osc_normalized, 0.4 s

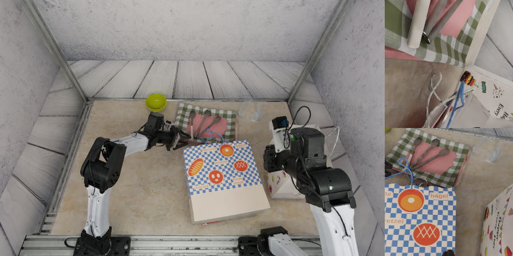R 234 -263 360, 72 15 -68, 21 -98 0, 0. L 434 -3 86, 17 -87 -46, 34 -38 86, 35. Camera -102 -17 959, 57 -1 -82, 0 -100 1

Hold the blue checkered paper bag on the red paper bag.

[0.026, 0.163, -0.160, -0.091, 0.297, 0.024, 1.00, 0.128, -0.229, 0.007, 0.033, -0.090, 0.039, 0.27]
